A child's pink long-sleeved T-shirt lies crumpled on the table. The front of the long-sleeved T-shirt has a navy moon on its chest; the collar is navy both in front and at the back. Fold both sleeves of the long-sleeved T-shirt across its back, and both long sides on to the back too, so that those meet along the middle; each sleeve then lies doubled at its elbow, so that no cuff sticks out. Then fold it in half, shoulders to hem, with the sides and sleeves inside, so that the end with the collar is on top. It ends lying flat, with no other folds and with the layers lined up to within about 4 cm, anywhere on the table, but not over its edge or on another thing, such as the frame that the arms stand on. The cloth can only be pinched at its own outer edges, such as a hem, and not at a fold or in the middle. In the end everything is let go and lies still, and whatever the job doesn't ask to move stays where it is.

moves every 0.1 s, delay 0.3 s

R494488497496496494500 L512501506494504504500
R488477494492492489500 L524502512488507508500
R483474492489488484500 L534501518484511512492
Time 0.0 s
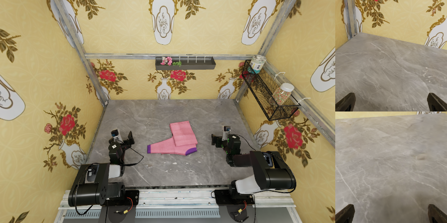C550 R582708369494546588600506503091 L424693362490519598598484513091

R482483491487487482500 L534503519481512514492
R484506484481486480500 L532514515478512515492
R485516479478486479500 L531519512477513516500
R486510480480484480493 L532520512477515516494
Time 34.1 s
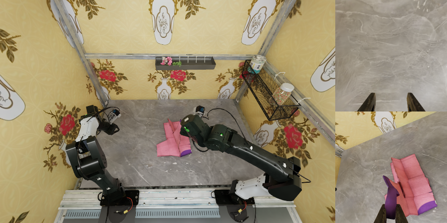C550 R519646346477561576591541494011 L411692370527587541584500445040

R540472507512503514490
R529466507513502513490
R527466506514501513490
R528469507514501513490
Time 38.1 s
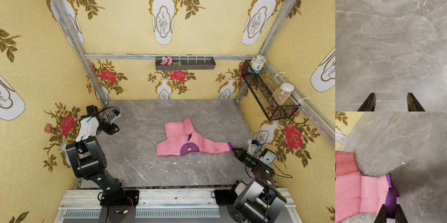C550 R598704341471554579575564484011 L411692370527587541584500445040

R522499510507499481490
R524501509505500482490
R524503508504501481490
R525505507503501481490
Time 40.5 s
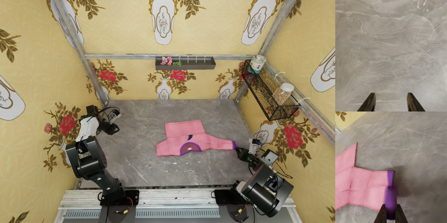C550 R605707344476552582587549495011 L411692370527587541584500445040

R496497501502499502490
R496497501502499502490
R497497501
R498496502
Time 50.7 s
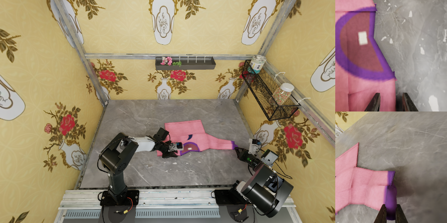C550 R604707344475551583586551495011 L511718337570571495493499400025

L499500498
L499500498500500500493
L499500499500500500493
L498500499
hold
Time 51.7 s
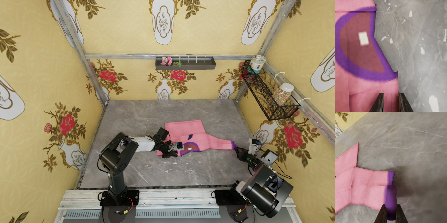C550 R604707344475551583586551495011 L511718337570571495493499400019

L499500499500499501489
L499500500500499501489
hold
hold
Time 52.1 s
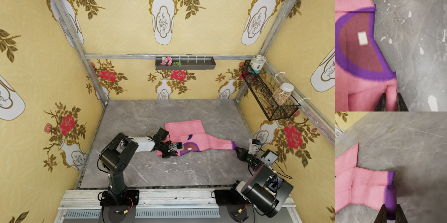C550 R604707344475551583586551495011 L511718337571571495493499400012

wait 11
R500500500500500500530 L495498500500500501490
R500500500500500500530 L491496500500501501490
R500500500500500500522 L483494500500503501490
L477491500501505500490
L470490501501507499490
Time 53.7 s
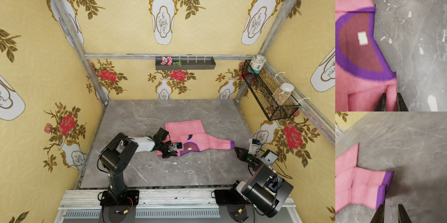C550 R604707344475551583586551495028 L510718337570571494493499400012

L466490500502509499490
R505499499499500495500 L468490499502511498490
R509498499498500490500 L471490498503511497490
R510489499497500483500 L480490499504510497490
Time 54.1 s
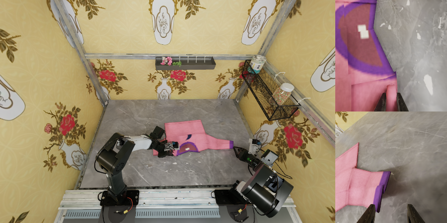C550 R604707344475551583586551495040 L502718337568573492492496400012

R510481498497499478500 L486490501505509497490
R498472497494493478500 L494490504506507497490
R486470495490487482500 L499490507506504497490
R477484493487482486500 L502490509506503496490
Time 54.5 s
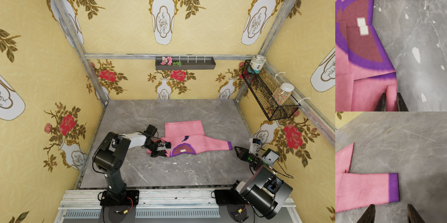C550 R607703344482554582592538495040 L492718335567572484484493402012

R473500489485480489500 L503490511507502496490
R470514486484479490500 L504490512507501496490
R469515487485477490500 L504490513507501496490
R471511489488476490500 L505490513507501497490
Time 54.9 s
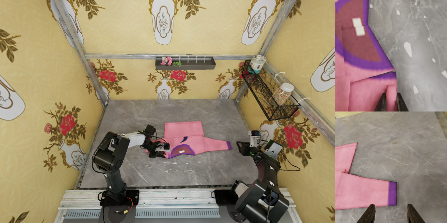C550 R603693346481561577598519509040 L491718333566572481481492402012

R474508491490475490500 L505490512506501497490
R474507491491475491500 L505491510505500496490
R474507491491474492500 L505491507504500496490
R473507490493474493500 L505492505503500496490
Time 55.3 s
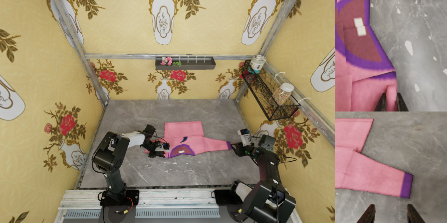C550 R595695344471571564595513528040 L490717335566573483480494402012

R473507490493473494500 L505492504502501496490
R473507490494473495500 L505493502502501497490
R473506491495472497500 L504493502501500497490
R473506490496472498500 L503495500
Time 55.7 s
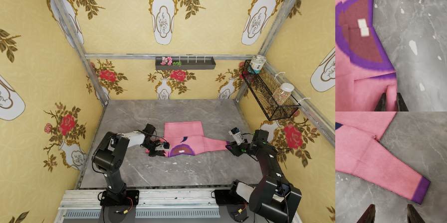C550 R587697343462577551586508551040 L491717336566573484481497402012

R473506490497472499500 L503497499
R471505489498472501500 L502499498
R471505490498472503500 L501500498
R470505490499471505500
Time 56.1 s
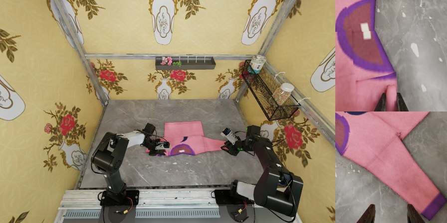C550 R579699343454581536569507572040 L491715337568572485480499402012

R469504490499471506500
R468504489500471508500
R467503489501472510500
R468504488501472511500
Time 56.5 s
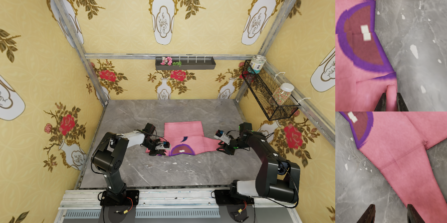C550 R571702342446582519543507590040 L492715337568571485480499402012

R468504488501472512500
R469503488502474513500
R472502489501478513500
R476500488501482513500
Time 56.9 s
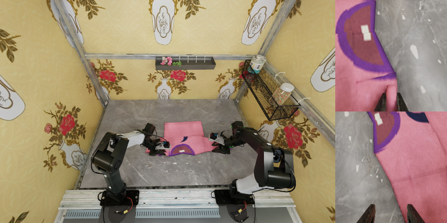C550 R563705342438578504515506599040 L492715337568571485480498402012

R483497489499488510500
R485496489498490509500
R485496489498491509500
R484498488497491509500
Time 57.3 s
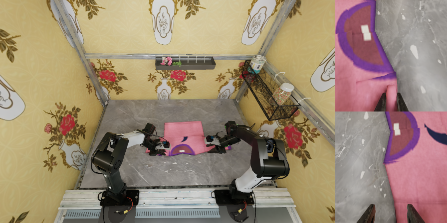C550 R557708341432573495495502600040 L492715337568571485480498402012

R485499487496491509500
R485499488496491509500
R486498489496492509500
R489496489495495507500
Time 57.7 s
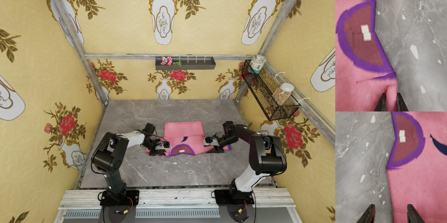C550 R554708341430571491486499599040 L492715337568571485480498402012

R491494488495497506500
R493494488494499505500
R494494488493499505500
R494494488493499504500
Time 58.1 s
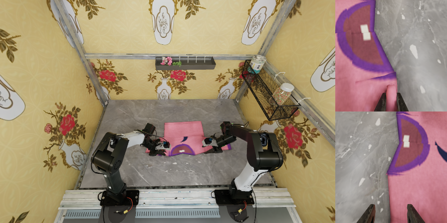C550 R553709341428569488480496598040 L491715337568571485480498402012

R494495488493500504500
R495496490494500503500
R497497492495500503500
R498499494496500501500
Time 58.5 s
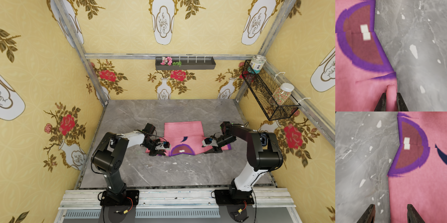C550 R552709340427567487479497598040 L491715337568571485480498402012

R499500496
hold
hold
hold
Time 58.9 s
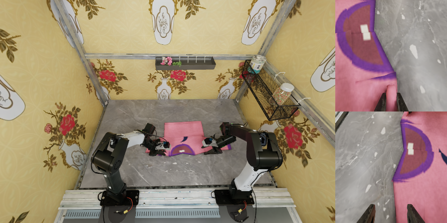C550 R551708338426565483479501598040 L491715337568571485480498402012

hold
R497509503500498500500
R494515505500496500500
R493519508501495500500
R494516511503495500500
R495512513505496500500
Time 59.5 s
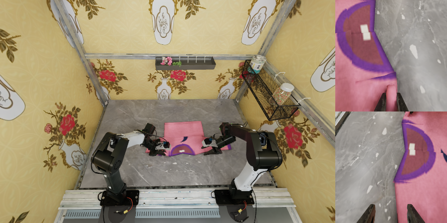C550 R550710337426564480478504597040 L491715337568571485480498402012

R496510512506496500500
R498510509505497500500
R499510508505498500500
R500510507504499500500
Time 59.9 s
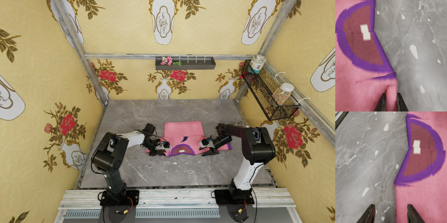C550 R548714339427564476473505596040 L491715337568571485480498402012

R500509506504499500500
R501507505504499500496
R501506504504499500495
R501505503503499500492
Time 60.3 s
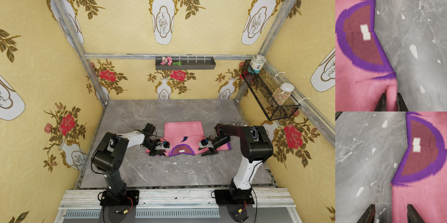C550 R548716339427564476473504596040 L491715337568571485480498402012

R501505502502500499494
R501505502502500499492
R501505502502500499495
R501504501501500499490
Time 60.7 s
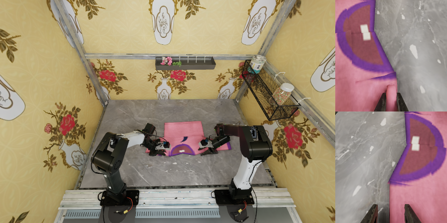C550 R548717340427564477472503596031 L491715337568571485480498402012

R501503500500500499492
R501502499
R501502499
R501502499
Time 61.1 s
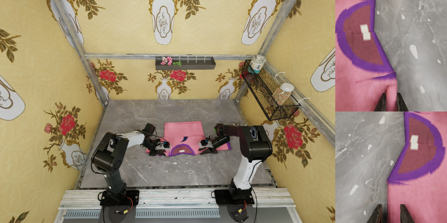C550 R547717341427564478472501596019 L491715337568571485480498402012

hold
R501501499500500500482
R501501499500500500482
R501500500500500500490
R500500500500500500490
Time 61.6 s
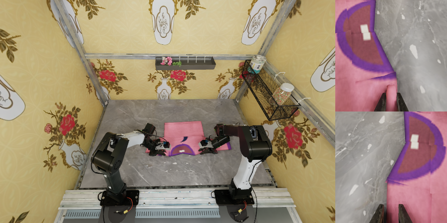C550 R548718341427564478472501596011 L491715337568571485480498402012

R500500501500500500490
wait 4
R499477499500501503490 L499481498500500496490
R497454497500502507490 L499462497500499493490
R495433494499503510490 L498443494500497490490
R491417492500504513490 L497432491498496488490
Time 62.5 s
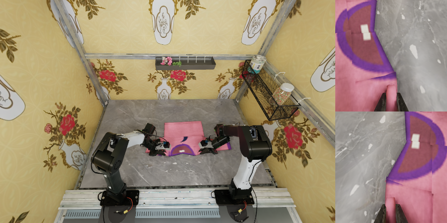C550 R548718340427564478472502596011 L491715337568571485480498402012

R489414487498506513490 L497429489496495488490
R488416481496507513490 L497430486494495489490
R486418477494509512490 L495430481493493491490
R483419475494511511490 L493429477492492492490
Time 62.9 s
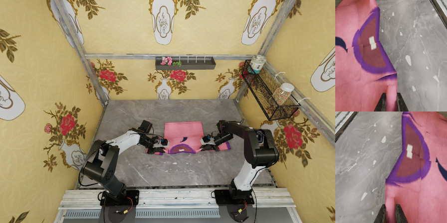C550 R546699340422560480474497596011 L490697336575565491484505401012

R481420474493512510490 L491428475492490493490
R480420473494512509490 L491428476492490494490
R481421475493511508490 L491430476491491495490
R483422476492510507490 L491431478491492497490
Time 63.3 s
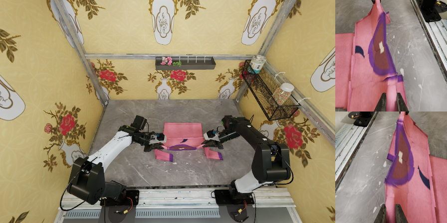C550 R544680335417555486481496598011 L489679331580560495490506401012

R485422478493509506490 L491432478492493498490
R485424478494507505490 L491433478493495498490
R487424478501505506490 L491433478499496498490
R488424478507504507490 L491434479505497497490
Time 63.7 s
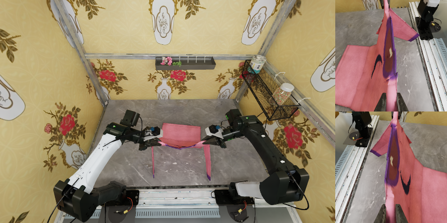C550 R538655328414552494491496600011 L486653325583556502499505400012

R491427479514503508490 L492437482511498496490
R492429481518502509490 L492439485515499496490
R494435486522502508490 L493444489519499496490
R495439490524502508490 L494448493521499497490
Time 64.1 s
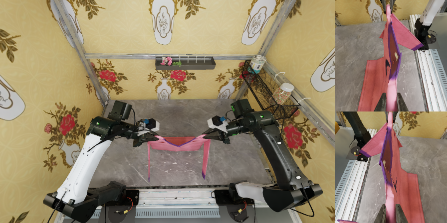C550 R534632323412547501495489599011 L484631320585552508502513401012

R496445495526502508490 L496457497522498497490
R497449497528501508490 L497460500524498497490
R498462498522501507490 L498474504518498498490
R499473499516501505490 L499482506513499499490
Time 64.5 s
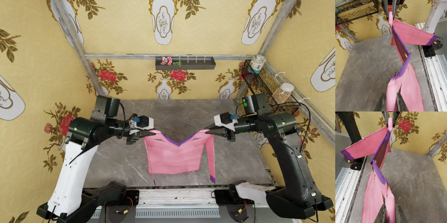C550 R532615320409541509496470595011 L483613316587545519503533406012

R500481499511501504490 L500489507509499499490
R500484499509501504490 L501491507507499500490
R500485498508500504490 L501492507506499500490
R500485497508500503490 L501492506506499499490
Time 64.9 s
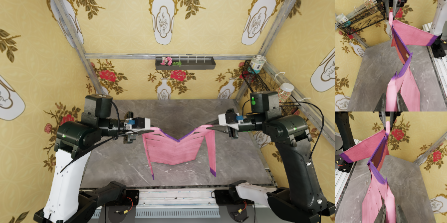C550 R532610320408537514498459591011 L482609316588542524504542409012

R500488497507500503490 L501493505505500499490
R500491497505500502490 L501496503503500499490
R500494499503500501490 L500498502
hold
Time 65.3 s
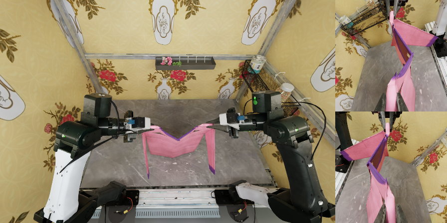C550 R532608320408535516499455589011 L482607317588541526505545411012

hold
R500501502
R500502501
hold
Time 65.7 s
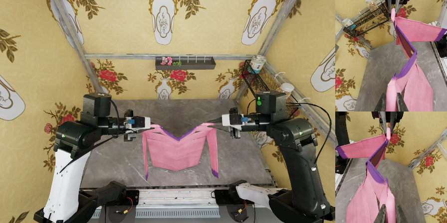C550 R532606319407532518500451587011 L482606317588540526505547412012

hold
hold
hold
hold
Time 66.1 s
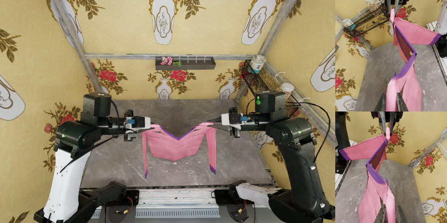C550 R532606319407532518500452588011 L482607317588540526505547412012

hold
hold
hold
hold
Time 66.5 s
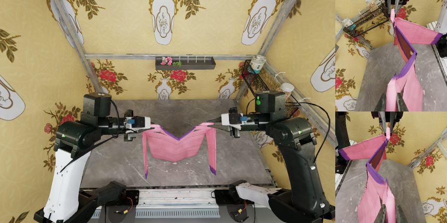C550 R532606319407533517500452588011 L482607317588540526505547412012

hold
hold
hold
hold
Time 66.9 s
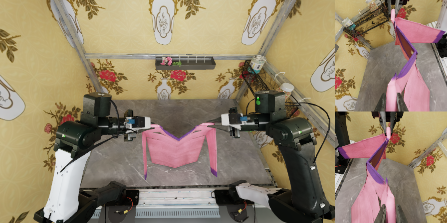C550 R532606319407533517500453588011 L482607317588540526505547412012

hold
hold
hold
hold
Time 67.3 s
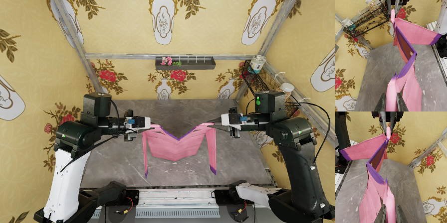C550 R532606319407533517500452588011 L482606317588539526505547412012

hold
hold
hold
hold
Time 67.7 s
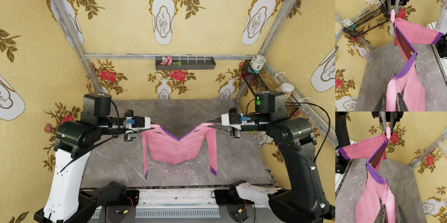C550 R532606319407533517500452588011 L482606317588539526505547412012

hold
hold
hold
hold
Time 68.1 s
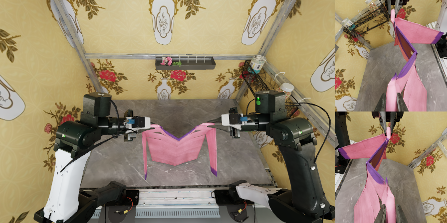C550 R532606319407533517500452588011 L482606317588539526505547412012

hold
hold
hold
hold
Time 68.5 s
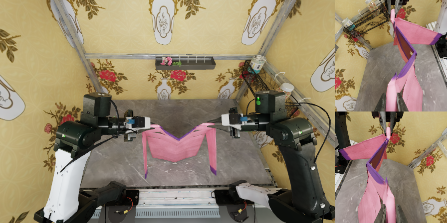C550 R532606319407533517500452588011 L482607317588540526505547412012

hold
hold
hold
hold
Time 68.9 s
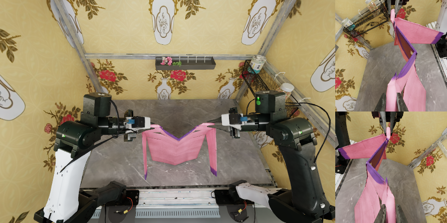C550 R532606319407533517500452588011 L482607317588540526505547412012

hold
hold
hold
hold
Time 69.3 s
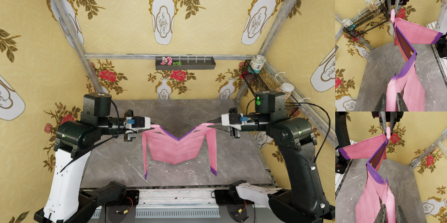C550 R532606319407533517500452588011 L482607317588540526505547412012

hold
hold
hold
hold
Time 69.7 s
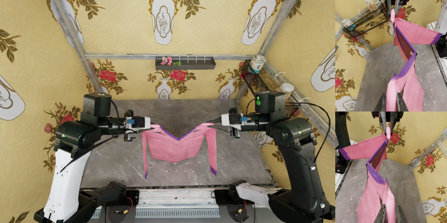C550 R532606319407533517500452588011 L482607317588540526505547412012

R502500501500501498490 L498500500505499502490
R504500501500502496490 L496500500510497503490
R505500500501503494490 L494500500515496504490
R506499499501503494490 L493499501518495505490
R505501499500502495490 L495498504515496504490
R504501499500501497490 L497499508510497503490
R502502499 L499501510506497502490
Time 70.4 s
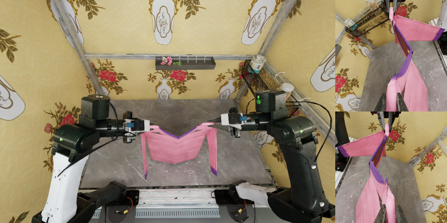C550 R532606319409536519499452588011 L481607316587539530505553415012

L500501508504498502490
L500501507503498501490
L500501506503498501490
L500501505
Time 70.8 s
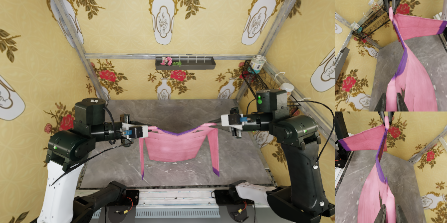C550 R533606319410538520498451587011 L480606315586538534505561421012

L500500503
hold
hold
hold
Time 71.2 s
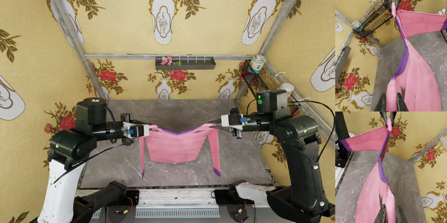C550 R533606319410539520498451587011 L480606317585538537505563422012

hold
hold
hold
hold
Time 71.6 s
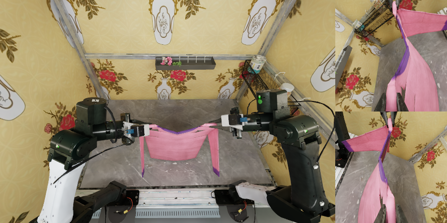C550 R533606319410539520498452587011 L480606317585538537506563423012

hold
hold
hold
hold
